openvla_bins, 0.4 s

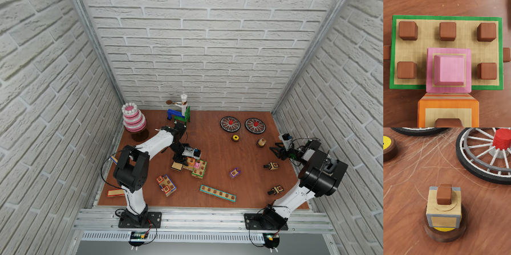R 501 115 951, -49 -26 83, 83 -44 35, 50. L -19 184 873, 46 66 59, -32 74 -59, 52. Camera 889, 1 -62 -79

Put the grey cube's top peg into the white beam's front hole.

126 127 130 128 128 128 137 128 128 128 129 127 130 147
